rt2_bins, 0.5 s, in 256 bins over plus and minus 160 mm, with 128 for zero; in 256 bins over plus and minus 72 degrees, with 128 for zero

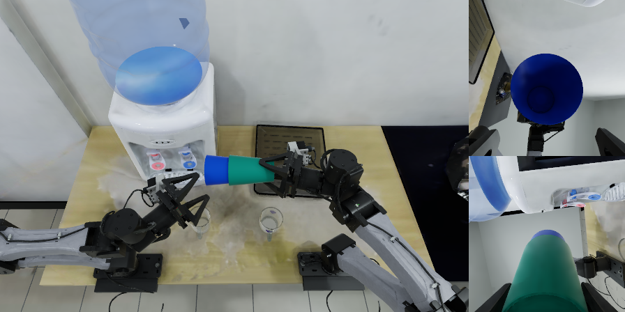R 170 -86 304, 31 94 -10, -13 -6 -99, 64. L 123 77 298, 66 -75 5, 14 19 97, 91. Camera -180 2 916, 54 -2 -84, -1 -100 1

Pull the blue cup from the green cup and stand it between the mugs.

0 128 128 128 128 128 128 190 136 121 127 135 128 132 0
